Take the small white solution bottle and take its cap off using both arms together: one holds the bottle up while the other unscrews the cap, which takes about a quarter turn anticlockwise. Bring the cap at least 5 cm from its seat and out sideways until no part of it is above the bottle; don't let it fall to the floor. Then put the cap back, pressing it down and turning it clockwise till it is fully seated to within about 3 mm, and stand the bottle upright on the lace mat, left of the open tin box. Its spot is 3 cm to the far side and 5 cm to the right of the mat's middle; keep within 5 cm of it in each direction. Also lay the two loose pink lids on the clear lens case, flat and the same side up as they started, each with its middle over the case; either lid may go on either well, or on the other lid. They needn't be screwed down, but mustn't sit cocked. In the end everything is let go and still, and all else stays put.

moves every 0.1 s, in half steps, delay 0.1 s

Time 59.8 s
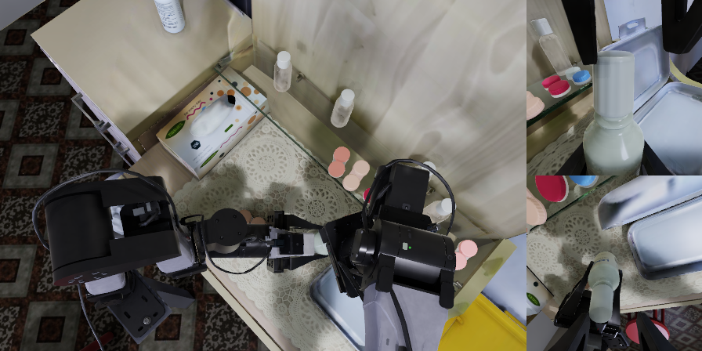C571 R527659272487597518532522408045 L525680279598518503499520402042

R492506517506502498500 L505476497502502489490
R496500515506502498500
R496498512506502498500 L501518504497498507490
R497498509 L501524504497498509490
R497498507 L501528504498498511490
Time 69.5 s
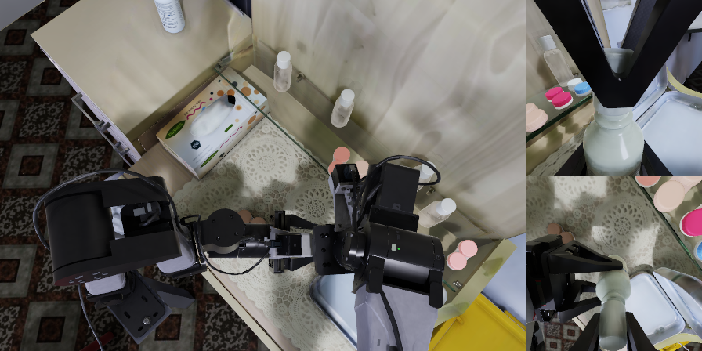C571 R526660275488597521599510509023 L526676278599513501499521402042

R501504497 L501490497
R501504497 L502488499
R501504497 L502488499
R501504497 L502488499
R501502497 L502488499
L501488502
L501486502
L501486502
R500500500496520505490 L500486500
R500500500497540509490 L500486500
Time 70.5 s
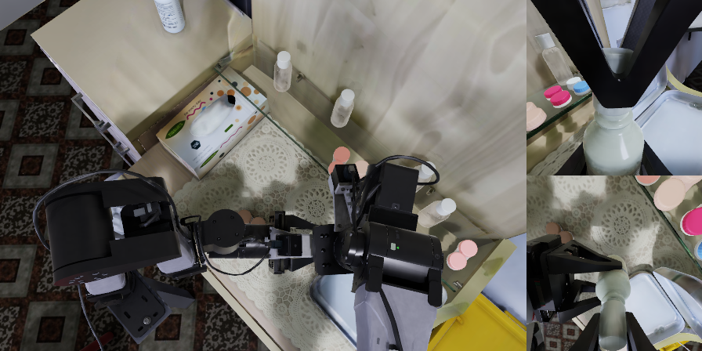C571 R527660275489597520599510508023 L526677278599514501499521402042

R500500500491578518490 L500486500
R500496500489610527490 L500484500501500494490
R500496500487632531490 L500484500501500494490
R500494500486644533490 L500484500501500494490
R500494500487650535490 L499488503
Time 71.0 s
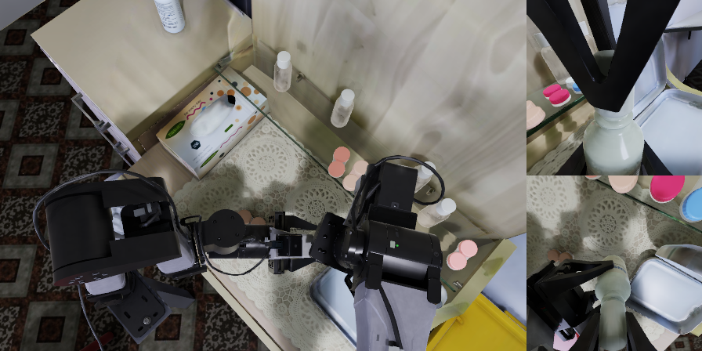C571 R526661275488597520584521451023 L526677278599514501498521402042

R500494500486652536490 L499494503502500499490
R500492500491612526490 L499492503
R501492502495572518490 L501492504
R501492502499540510490 L501492504
R501492502499524506490 L501492504
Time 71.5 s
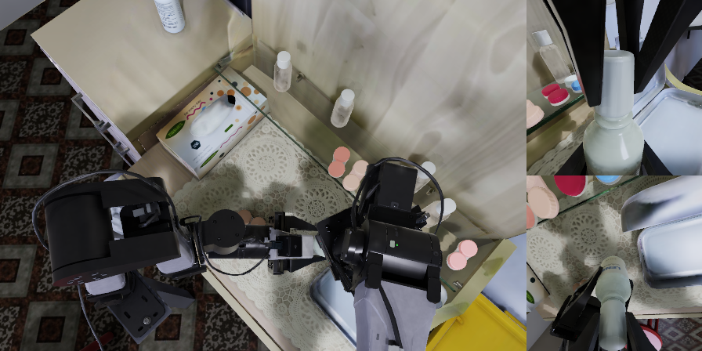C571 R526661275488597521538524411023 L525678278599515501498521402042

R501492502501516504490 L501492504
R501492502502512503490 L501492504
R501492502501508502490 L501492504
R501492502 L501492502
R501492502 L501492502
